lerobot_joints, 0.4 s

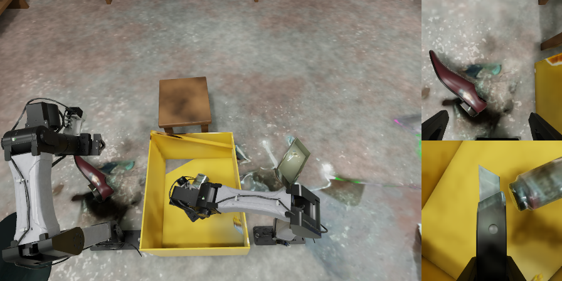R joints 76 93 73 -56 8 37, 100 3 127, 18 17 -97, 62 -79 -3, 30. L joints 11 76 98 -85 7 11, 270 358 313, 44 -2 -90, -1 -100 2, 92. Camera -84 -45 945, 50 -1 -87, -3 -100 0
{"right_j1.pos": 76.1, "right_j2.pos": 92.9, "right_j3.pos": 72.5, "right_j4.pos": -56.5, "right_j5.pos": 8.2, "right_j6.pos": 37.2, "right_grip.pos": 33, "left_j1.pos": 11.5, "left_j2.pos": 76.5, "left_j3.pos": 97.8, "left_j4.pos": -85.2, "left_j5.pos": 7.0, "left_j6.pos": 10.6, "left_grip.pos": 100}

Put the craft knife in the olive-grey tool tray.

{"right_j1.pos": 68.2, "right_j2.pos": 82.2, "right_j3.pos": 85.7, "right_j4.pos": -77.2, "right_j5.pos": 6.5, "right_j6.pos": 43.9, "right_grip.pos": 0, "left_j1.pos": 11.5, "left_j2.pos": 76.5, "left_j3.pos": 97.8, "left_j4.pos": -85.2, "left_j5.pos": 7.0, "left_j6.pos": 10.6, "left_grip.pos": 100}
